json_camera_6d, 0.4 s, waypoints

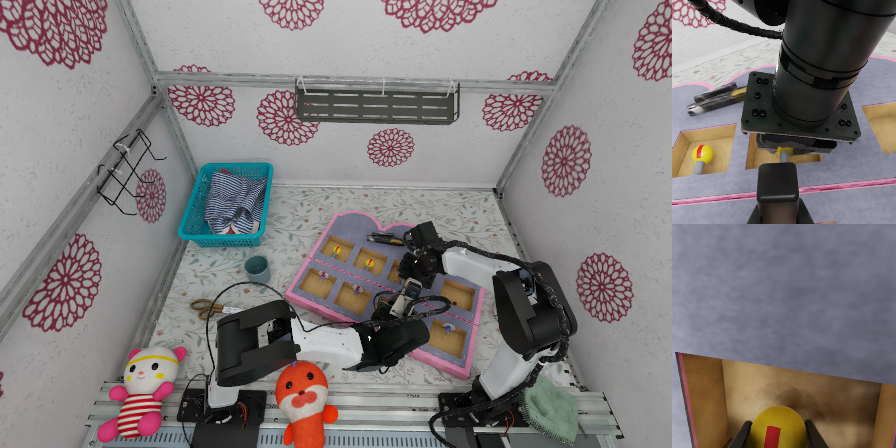R 206 161 960, -25 37 89, 85 53 2, 28. L 168 184 815, 35 -48 81, 90 42 -14, 16. Camera 876, 1 -64 -77
{"right": {"position": [0.206, 0.161, 0.960], "rotation": [0.468, -0.760, 0.451, 0.848, 0.530, 0.015], "gripper": 0.028}, "left": {"position": [0.168, 0.184, 0.815], "rotation": [0.266, -0.775, -0.573, 0.898, 0.415, -0.144], "gripper": 0.016}}

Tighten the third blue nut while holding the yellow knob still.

{"right": {"position": [0.206, 0.162, 0.959], "rotation": [0.467, -0.762, 0.448, 0.849, 0.528, 0.013], "gripper": 0.042}, "left": {"position": [0.166, 0.188, 0.815], "rotation": [0.266, -0.777, -0.570, 0.899, 0.413, -0.144], "gripper": 0.000}}
